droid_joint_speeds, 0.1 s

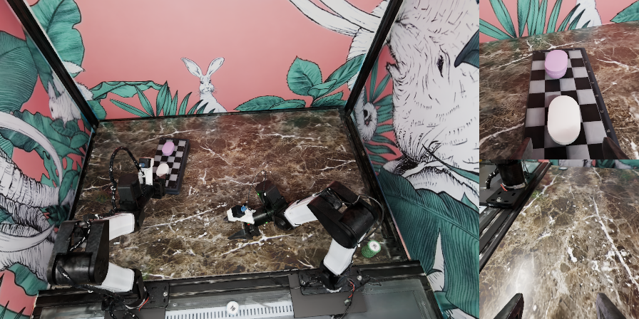R joints 36 98 29 27 -55 -36, 179 4 64, -15 91 -39, 99 16 -2, 61. L joints -2 85 25 34 9 5, 383 256 99, 87 -21 -44, -24 -97 0, 61. Camera -166 -9 986, 56 -4 -83, -7 -100 -1

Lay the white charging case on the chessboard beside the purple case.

[0.00, 0.00, 0.00, 0.00, 0.00, 0.00, 0.34, 0.00, 0.00, 0.00, 0.00, 0.00, 0.00, 0.34]
